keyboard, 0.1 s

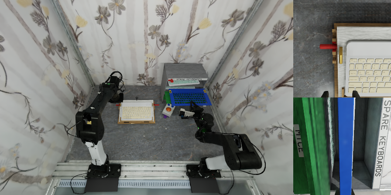R 332 678 496, -13 0 99, 0 -100 0, 7. L -200 717 534, 0 94 33, 100 -1 2, 25. Camera 878, 1 78 63, 100 -2 0

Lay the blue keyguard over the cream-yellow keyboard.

R> a9 r2 s5 x7
